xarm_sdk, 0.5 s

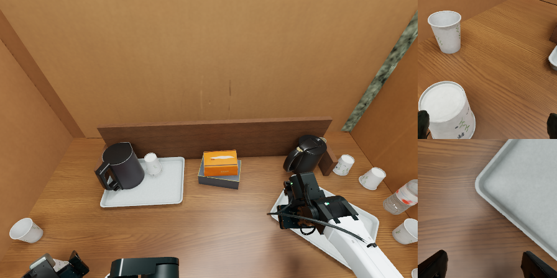R 220 -227 152, 32 0 -95, 1 -100 1, 54. L 106 492 127, 73 54 -42, 61 -79 6, 87. Camera -43 31 820, 69 0 -73, -2 -100 -2
right.set_servo_cartesian([220.3, -227.5, 152.2, 179.7, -18.7, 0.5])
right.set_gripper_position(525)
left.set_servo_cartesian([105.9, 492.0, 126.9, 171.6, -65.1, 45.6])
left.set_gripper_position(843)

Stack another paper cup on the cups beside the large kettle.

right.set_servo_cartesian([220.4, -227.5, 152.3, 179.7, -18.7, 0.5])
right.set_gripper_position(521)
left.set_servo_cartesian([46.1, 494.9, 95.3, 175.1, -69.1, 45.3])
left.set_gripper_position(850)
